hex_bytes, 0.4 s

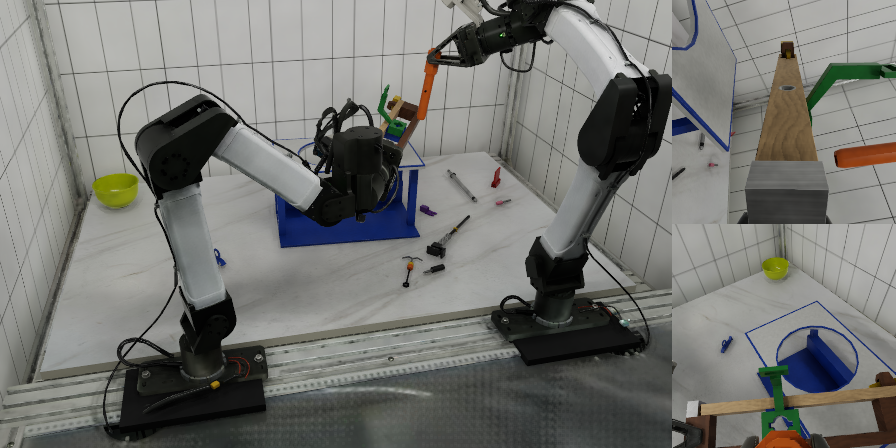R 179 272 1106, -87 40 31, 36 5 93, 23. L 92 423 1024, 29 0 96, 25 -97 -8, 24. Camera 685, 0 49 87, 100 0 0

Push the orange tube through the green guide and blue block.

8057B783281A8737DFFFF800800800800800800FFF
